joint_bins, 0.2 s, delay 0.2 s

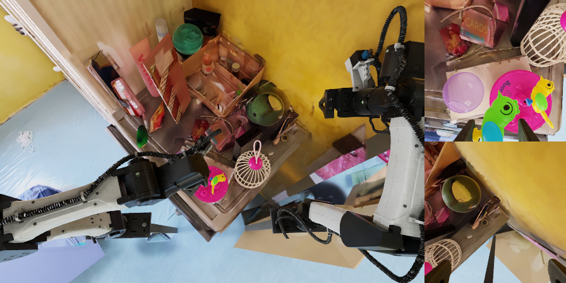R joints -12 76 98 -84 -7 -12, 272 -346 314, 49 3 -87, 4 -100 -1, 94. L joints -72 72 64 -55 -17 -29, 140 42 192, 41 -33 -85, -62 -78 0, 40. Camera -35 -1 849, 36 -1 -93, -3 -100 0

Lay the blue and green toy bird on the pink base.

128 128 128 128 128 128 255 121 136 131 131 124 122 92
